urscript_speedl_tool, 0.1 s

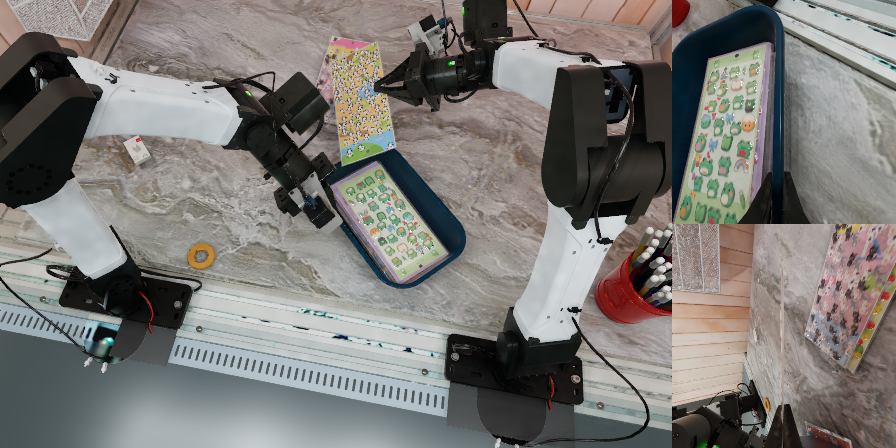R 78 605 538, -87 45 21, 47 88 7, 0. L 1 663 322, 60 71 -38, -77 37 -52, 7. Camera 725, 0 91 42, 100 0 0

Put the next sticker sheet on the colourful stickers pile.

speedl(in_tool([0.097, 0.046, 0.074, 0.11, 0.19, 0.21]), a=5) # right
rq_move(255) # right
speedl(in_tool([0.000, 0.000, 0.000, 0.00, 0.00, 0.00]), a=5) # left
rq_move(255) # left
